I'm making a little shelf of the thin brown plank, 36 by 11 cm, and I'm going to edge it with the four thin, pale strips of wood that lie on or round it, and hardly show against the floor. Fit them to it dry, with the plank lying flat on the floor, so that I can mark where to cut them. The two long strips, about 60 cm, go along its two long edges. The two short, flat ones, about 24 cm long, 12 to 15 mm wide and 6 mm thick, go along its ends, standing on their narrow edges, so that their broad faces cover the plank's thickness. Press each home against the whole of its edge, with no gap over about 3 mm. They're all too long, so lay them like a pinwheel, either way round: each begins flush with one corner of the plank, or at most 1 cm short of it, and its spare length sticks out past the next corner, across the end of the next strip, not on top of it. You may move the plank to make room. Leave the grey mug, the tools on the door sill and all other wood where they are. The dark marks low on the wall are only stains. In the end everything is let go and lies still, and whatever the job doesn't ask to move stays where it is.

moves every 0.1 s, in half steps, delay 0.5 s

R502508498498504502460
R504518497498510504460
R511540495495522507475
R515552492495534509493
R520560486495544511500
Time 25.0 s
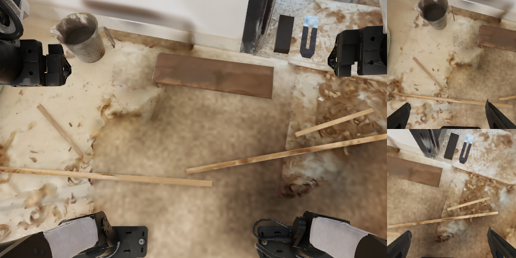C566 R566598323500586551600499502092 L428600323499587549600501500092

R524564483495550511500
R526568483492556513500
R530570481492558513500
R530568483492560513500
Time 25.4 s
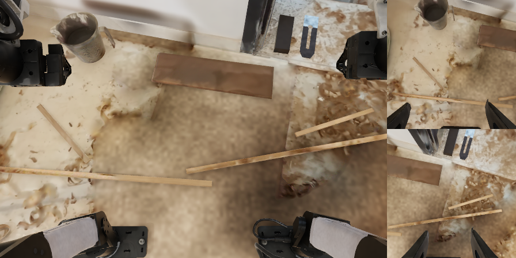C566 R566607323500589546600503493047 L428600323499587549600501500092

R530568481494560513500
R530568483495560511500
R530570481495560511500
R530570483493560511500
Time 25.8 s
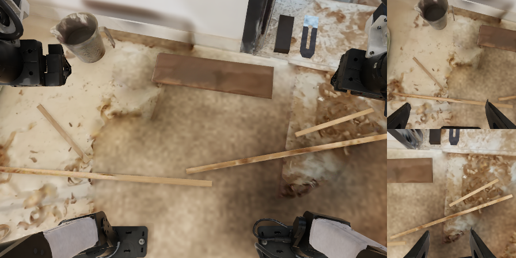C566 R569619322504592540596508472047 L428600323499587549600501500092

R532570484492560513500
R530574485490558513500
R530582485488558515500
R528584485488558515500
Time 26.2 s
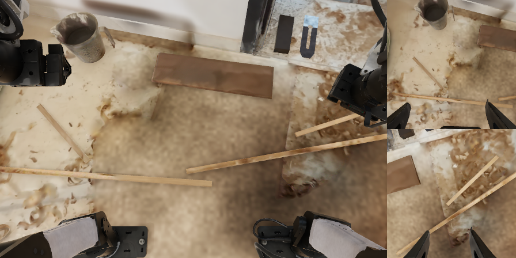C566 R573634319508595531582512444047 L428600323499587549600501500092

R528582485488558513500
R520552488493542507500
R520548488493540507500
R521544492495538505500
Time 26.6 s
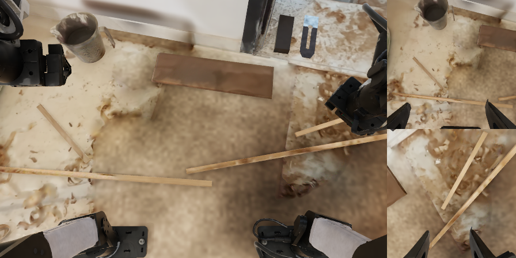C566 R576644317509597524565513425047 L428600323499587549600501500092

R522552488493538507500
R515538490493528505500
R513530491496524503500
R513526495498522504500
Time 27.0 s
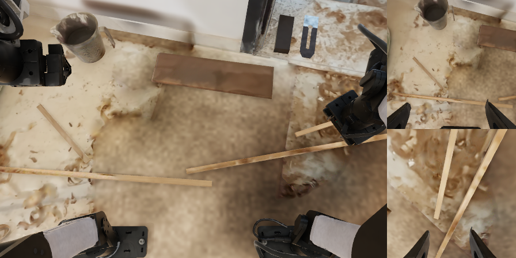C566 R579655316507598518546512412047 L428600323499587549600501500092

R513528493496520503500
R511526493496518503500
R509524495498516504500
R509520495498516502500
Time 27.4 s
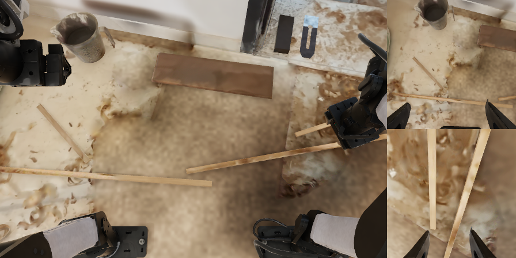C566 R581661315506599513533511406047 L428600323499587549600501500092

R509520495498516504500
R509520495498516504500
R509518495498512502500
R505512495498508502500
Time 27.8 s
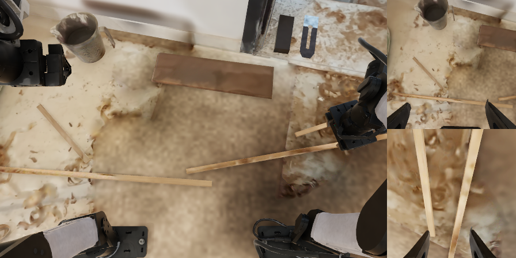C566 R582665314505599511525509404047 L428600323499587549600501500092

R504508497500506502500
R504506497
R504506497
R502506498
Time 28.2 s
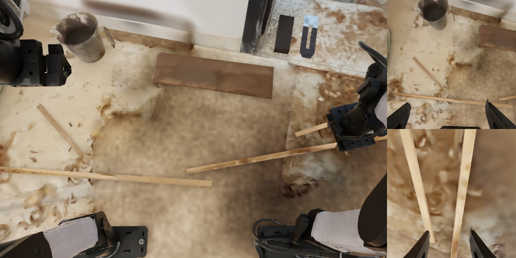C566 R583667314505599509520508402047 L428600323499587549600501500092

R500504498
hold
hold
hold
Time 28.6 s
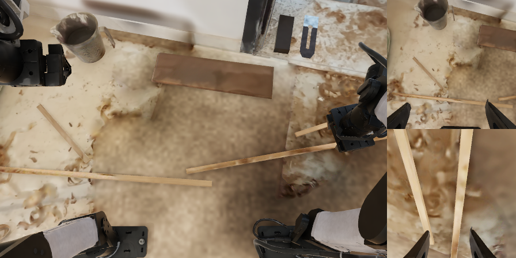C566 R583668313505599509519508402047 L428600323499587549600501500092

hold
R500508500498500502500
R500518496496500502500
R501526494492500503500
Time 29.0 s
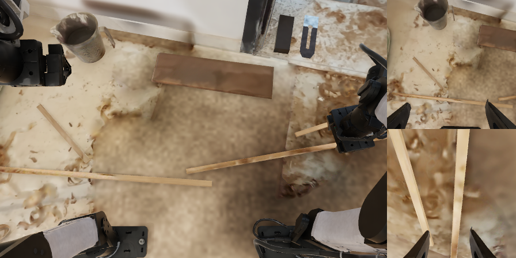C566 R583668313504600509517508402047 L428600323499587549600501500092

R501526492492500503500
R500522496494500503500
R500518496494500503500
R500516496
R500514496496500502500
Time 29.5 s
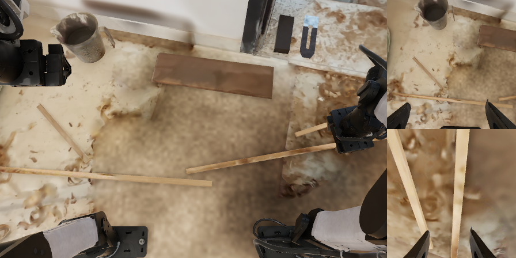C566 R583671313503600507517506402047 L428600323499587549600501500092

R500514498496500502500
R500514496
R500510498
hold
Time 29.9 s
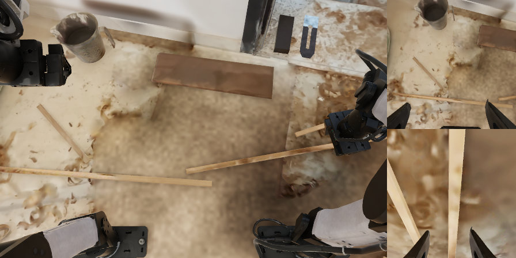C566 R583675312501600503516502401047 L428600323499587549600501500092

hold
hold
R500500500498500500460
R500500500498500500460
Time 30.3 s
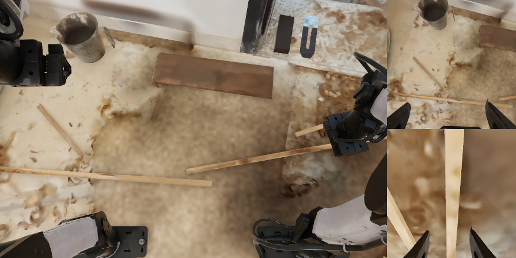C566 R583677312501600501516501401047 L428600323499587549600501500092

R500500500498500500476
R502498500500500500489
R502498500500500500489
R502498500500500500489
